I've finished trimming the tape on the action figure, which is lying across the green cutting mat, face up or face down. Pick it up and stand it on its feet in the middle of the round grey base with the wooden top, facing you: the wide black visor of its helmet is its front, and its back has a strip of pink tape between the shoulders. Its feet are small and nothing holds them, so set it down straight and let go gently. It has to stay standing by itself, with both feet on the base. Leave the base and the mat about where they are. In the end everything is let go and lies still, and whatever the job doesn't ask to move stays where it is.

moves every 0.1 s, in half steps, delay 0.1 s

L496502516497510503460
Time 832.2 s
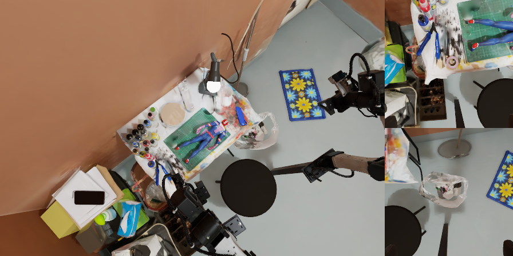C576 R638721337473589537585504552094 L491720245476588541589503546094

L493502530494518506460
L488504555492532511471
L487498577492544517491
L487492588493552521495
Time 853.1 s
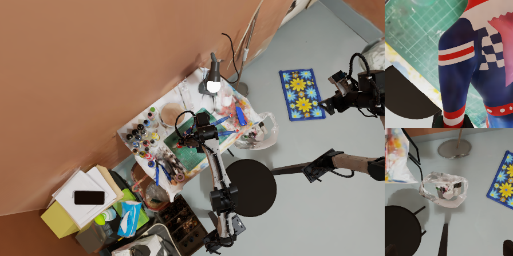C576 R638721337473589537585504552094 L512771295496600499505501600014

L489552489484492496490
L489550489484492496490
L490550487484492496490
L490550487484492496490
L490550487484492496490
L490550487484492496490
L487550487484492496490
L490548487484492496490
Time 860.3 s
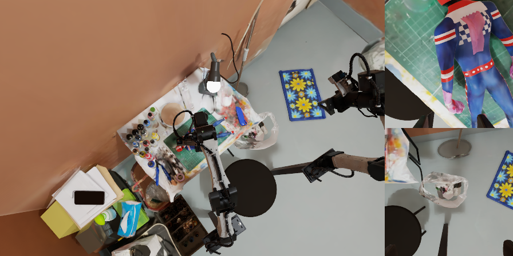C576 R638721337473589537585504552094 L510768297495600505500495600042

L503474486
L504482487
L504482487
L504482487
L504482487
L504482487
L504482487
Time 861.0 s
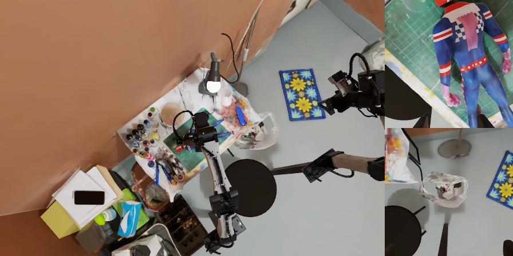C576 R638721337473589537585504552094 L510765298494600508500492600042

L503484486
L503492486
L501496487
L503496489
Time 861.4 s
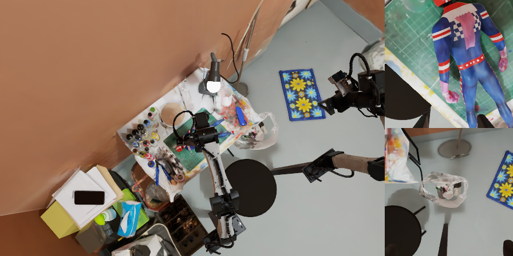C576 R638721337473589537585504552094 L510763297494599509500491600042

L503496489
L501496487
L503496489
L503496489
L503496489
L503496489
L503496489
L503496489
L503496489
L503496489
L503496489
L501498490
L501500493
L500502494
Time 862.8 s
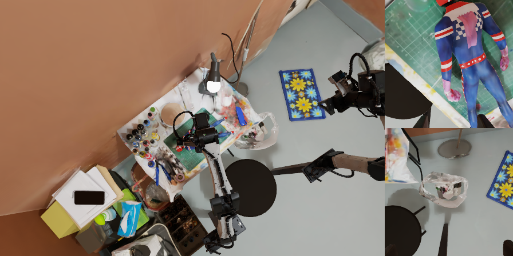C576 R638721337473589537585504552094 L510763297494599509500491600042

L500500494
L500500494
L500502500507500504518
L499504507514500508518
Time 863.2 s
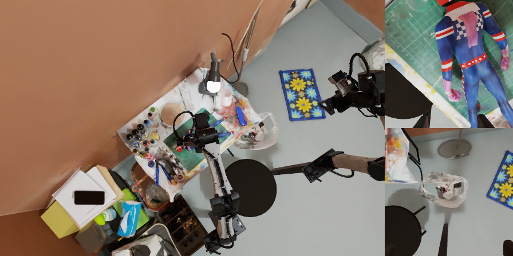C576 R638721337473589537585504552094 L511763296495600508500492600050

L499502518531498514509
L495498537546498519500
L494494541553498523500
L492490551560496527500
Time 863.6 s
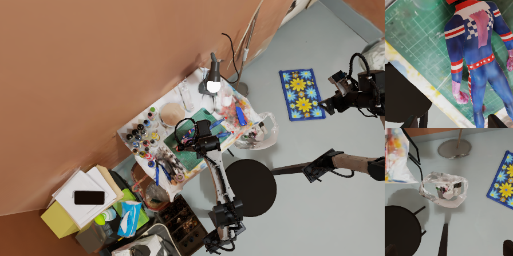C576 R638721337473589537585504552094 L511766292491598518499482598059

L495488551563496527500
L498486548564496526500
L496480541567494526500
L495476537568492524500
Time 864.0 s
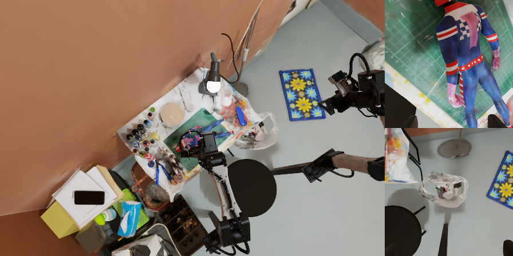C576 R638721337473589537585504552094 L513768291484592536500463593059

L498472528570492523500
L498466523570492523500
L499462518568492522500
L497458517563492519500
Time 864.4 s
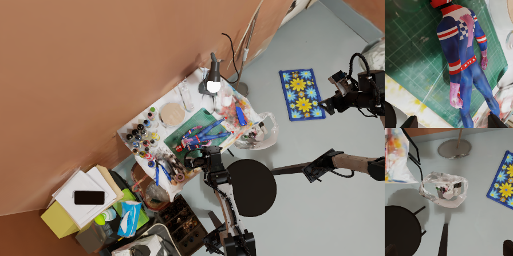C576 R638721337473589537585504552094 L514770287477580556501443582059

L496454521557492516500
L495454526547494515500
L496458524541494512500
L497462520537496511500
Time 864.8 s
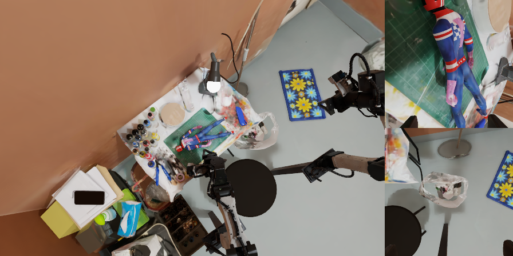C576 R638721337473589537585504552094 L515769285472567569501429570059

L499466513533496509500
L499466510531496511500
L499466510530496509500
L499468513527496510500
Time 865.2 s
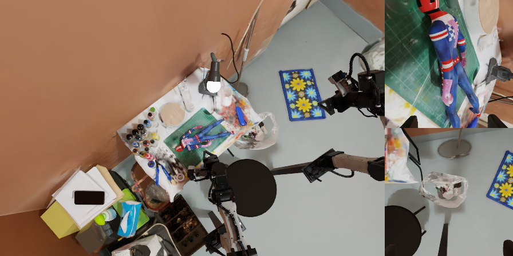C576 R638721337473589537585504552094 L515769283470561574502423564059

L497468517523496508500
L497468520520498508500
L497470520518498507500
L497474517516498507500
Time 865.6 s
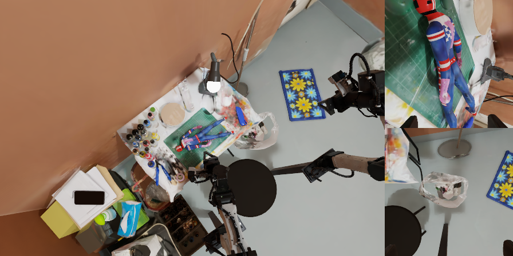C576 R638721337473589537585504552094 L515768283469557576502421561059

L497476517516498507500
L497476517516498507500
L497476517516498507500
L497476517513498507500
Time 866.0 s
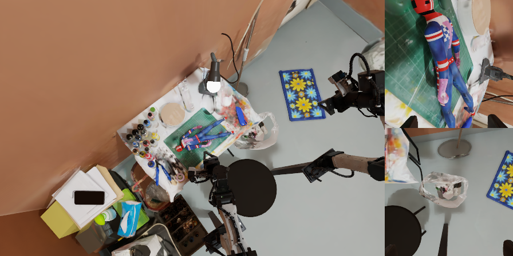C576 R638721337473589537585504552094 L515768283469557577502420560059

L497476517513498507500
L499476516513498507500
L499476516513498507500
L497476517513498507500
L499478516513498507500
L499476516513498507500
L499476516513498507500
L499476516513498507500
L499476516513498507500
L499476516513498507500
L499478516513498504500
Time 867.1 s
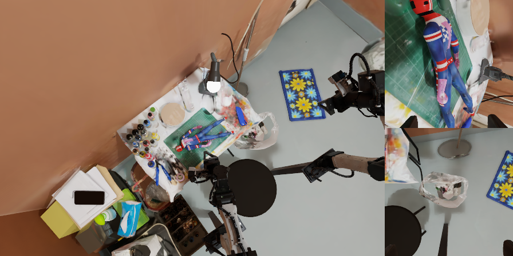C576 R638721337473589537585504552094 L515767283468556577503419559059

L496482513510500504500
L497490509509500503500
L497494506
L499496504
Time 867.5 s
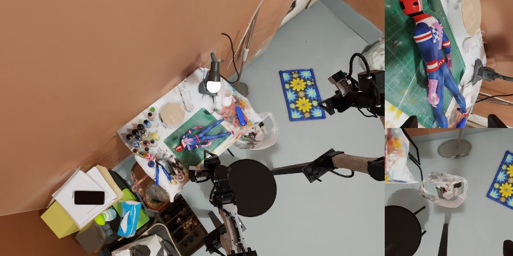C576 R638721337473589537585504552094 L515765284467552579503417556059

L499496504
L499496504
L499496504
L499498504
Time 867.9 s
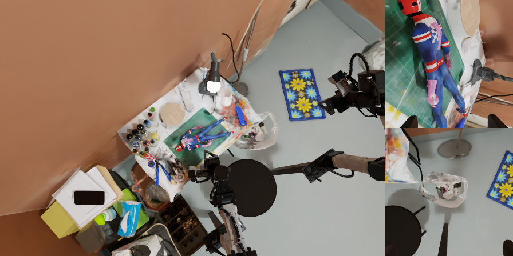C576 R638721337473589537585504552094 L515765285467552579503417555059

hold
hold
hold
hold
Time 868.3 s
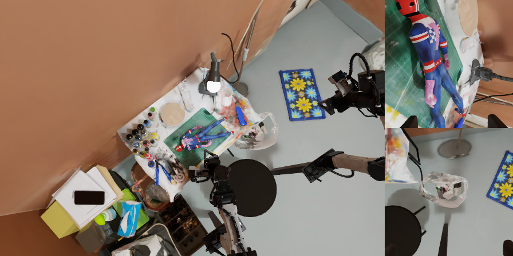C576 R638721337473589537585504552094 L515765285467551580504416555059

L497522511
L493544521
L488568538
L485578544
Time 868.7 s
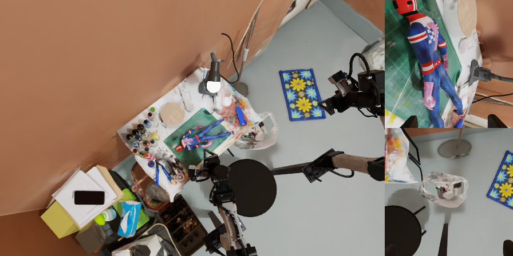C576 R638721337473589537585504552094 L515768287467550580504416554059

L485556541
L484536543
L482524541507500501500
L481522543
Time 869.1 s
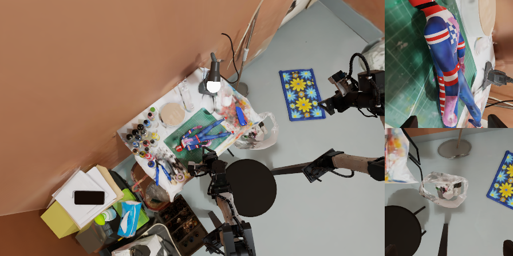C576 R638721337473589537585504552094 L514780292467552579503417556059

L482516541
L481504543506502503500
L482498541507502501500
L485498533
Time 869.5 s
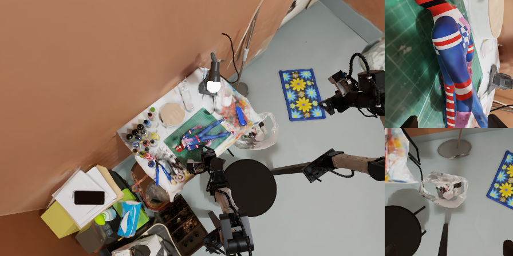C576 R638721337473589537585504552094 L512783295466552578503417556059

L488502530503502500495
L489504528501504501495
L486508531
L486510531
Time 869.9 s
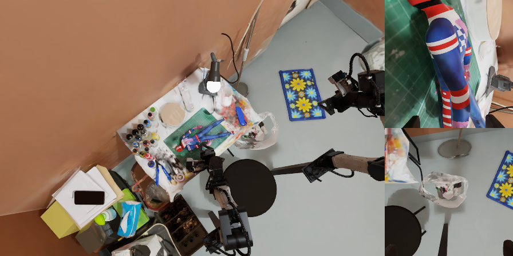C576 R638721337473589537585504552094 L512784296466551579503417555055

L488506527
L490502524
L493498521
L493498521
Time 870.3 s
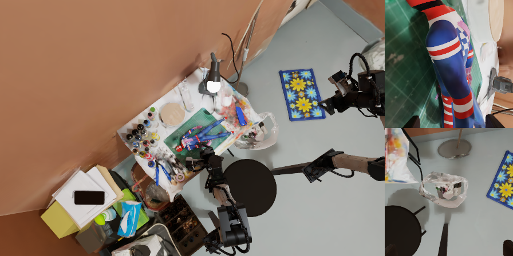C576 R638721337473589537585504552094 L511785297466551579503417556055

L495500520
L495500520
L495500520
L493502518
L493500518
L495502514
L497502511
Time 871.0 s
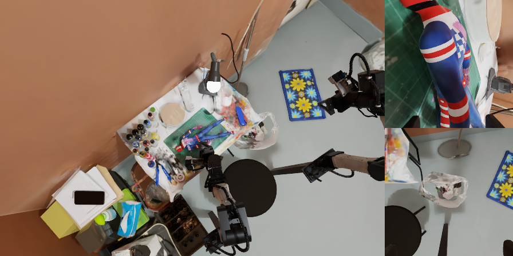C576 R638721337473589537585504552094 L510785298466551579504417555055

L497502511
L497502511
L497502511
L497502511
L496502510
L497502506
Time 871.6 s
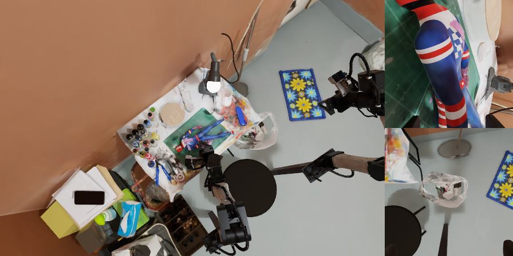C576 R638721337473589537585504552094 L510785300467551579504417555055

hold
hold
hold
L500500500500500500460
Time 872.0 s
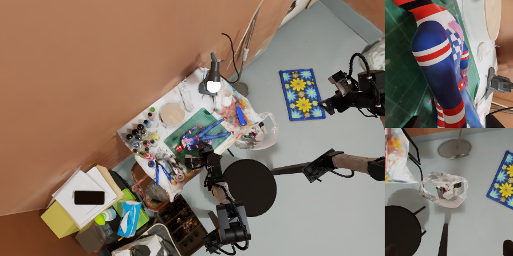C576 R638721337473589537585504552094 L510785300467551580504416555055

L499500499500500500460
L499498499500500500464
L500500497499500499484
L500498497499500499485
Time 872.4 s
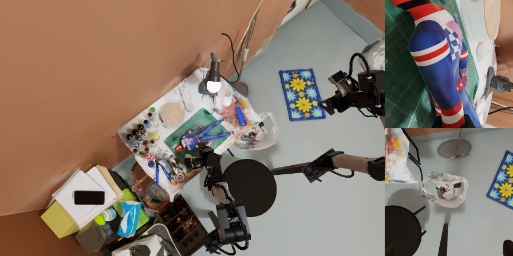C576 R638721337473589537585504552094 L510784300467550580504416555016

L499496499499498499485
L499460499497498503490
L499424499497498506490
L501392499493498513490
L503364500495498523490
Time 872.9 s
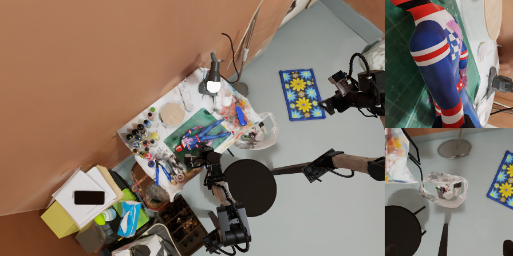C576 R638721337473589537585504552094 L510783300468554577505419559016

L502374507503496523490
L502398510510496518490
L499428504511496511490
L496444501511496508490
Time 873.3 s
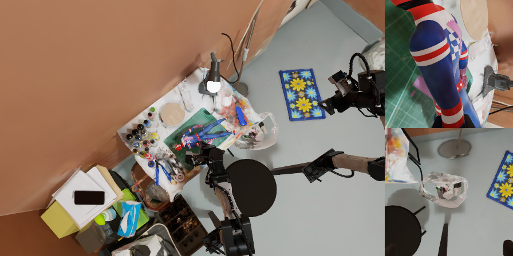C576 R638721337473589537585504552094 L511774300465557575510423563016

L496438507514494508490
L495430511520494508490
L495428514521494510490
L495426517523494508490
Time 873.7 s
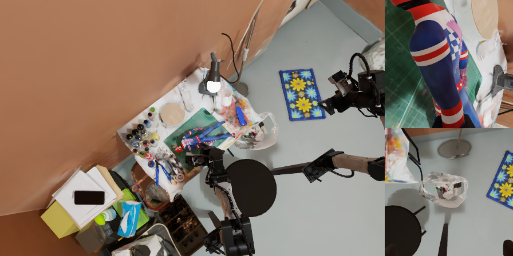C576 R638721337473589537585504552094 L511776298465560572510426567016

L495424517523494508490
L495426517523496508490
L495426517523496508490
L495424517523494508490
L495424517524494507490
L495424517524494507490
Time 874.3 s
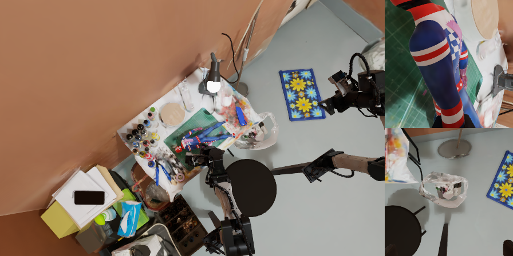C576 R638721337473589537585504552094 L511776298465560572511426567016

L495424517524494507490
L495424517524494507490
L495424517524494507490
L496428518524496507490
L497436517520496505490
L499456516516498504490
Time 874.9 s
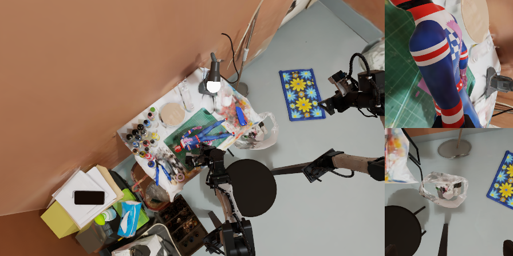C576 R638721337473589537585504552094 L510771299463556574511424564016

L500472511511498503490
L502480510510500501490
L502482510508500500490
L502480510508500500490
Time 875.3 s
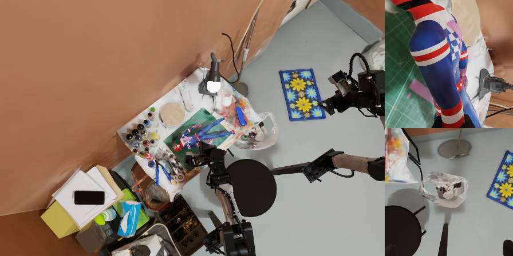C576 R638721337473589537585504552094 L510769299462554575512423562016

L502480510508500500490
L503456511503500511490
L506430514499500521490
L509408514493500535490
L509400511488500544490
L503414503480498550490
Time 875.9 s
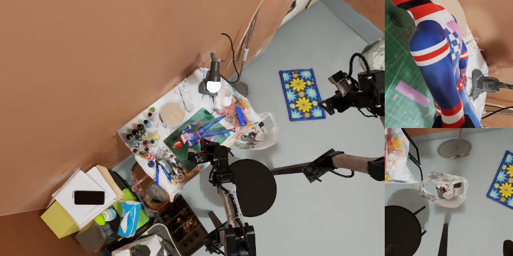C576 R638721337473589537585504552094 L512757303457549575522425562016

L499434496473494554490
L496452490468494556490
L496462490467492557490
L496470493464492557490
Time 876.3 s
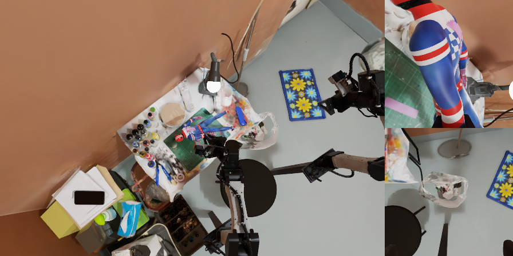C576 R638721337473589537585504552094 L514746305447544573537435566016

L494476497466492558490
L494486500463492559490
L494500503460492559490
L496504504461490560490
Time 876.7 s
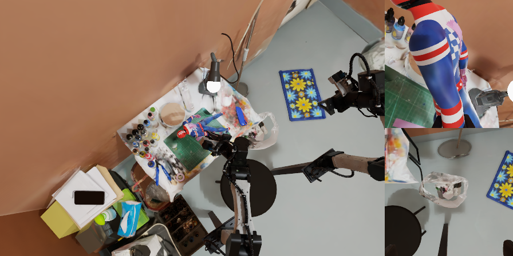C576 R638721337473589537585504552094 L515738305436536568551454572016

L499500507464490560490
L499494510467490560490
L500490511470492560490
L502490513471492558490
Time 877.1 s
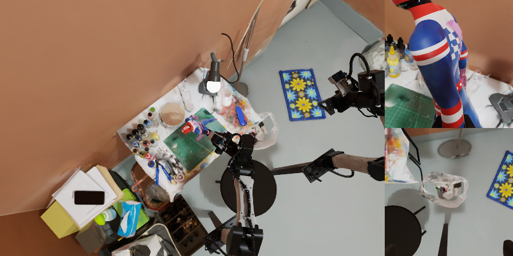C576 R638721337473589537585504552094 L516736306427527563560481578016

L503494511471492558490
L504510510470490557490
L506526508467490557490
L504546504467492549490
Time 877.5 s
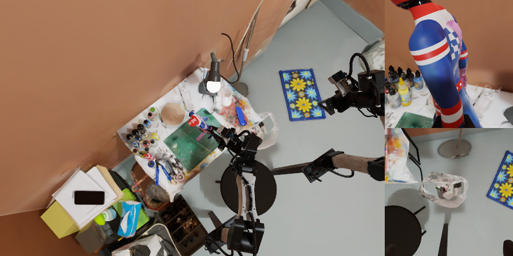C576 R638721337473589537585504552094 L517729308421511560561502579016

L504554504468494541490
L504552504475496531490
L506546503482498521490
L506544503485500513490
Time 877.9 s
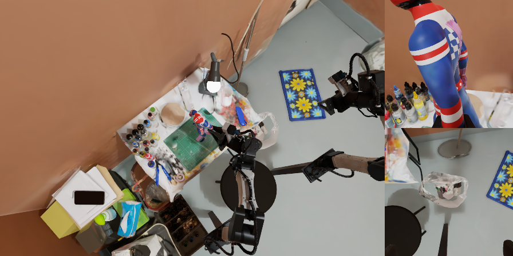C576 R638721337473589537585504552094 L517730309417500556555521581016

L506546503483502509490
L506552506483504506490
L507556507482504505490
L509558508482506505490
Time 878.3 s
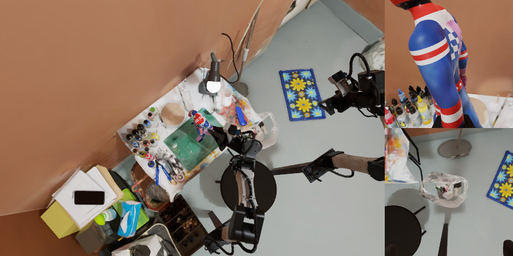C576 R638721337473589537585504552094 L517728308416498555553521582016

L509558508482506505490
L509558508482506505490
L509558508482506505490
L509558508482506505490
L509558508482506505490
L509558508482506505490
L507554510483506503490
L506540508486504503490
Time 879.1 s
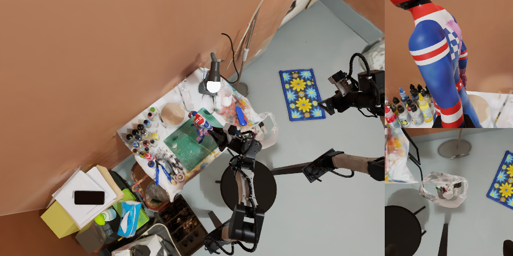C576 R638721337473589537585504552094 L517733308416500555553526581016

L504520507493504502490
L504506504
L504506504
L504506504
L504506504
L503506506
L503506506
L503506506
L503506506
L503506506
L501506504
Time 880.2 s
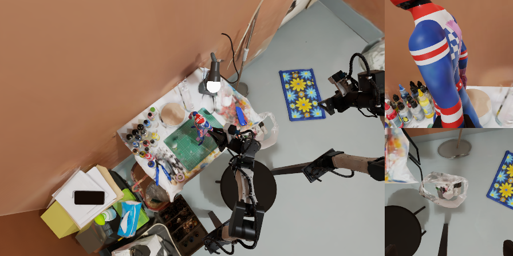C576 R638721337473589537585504552094 L517735308417501555553527580016

L503506503
L501506501
L500506500
L500506500
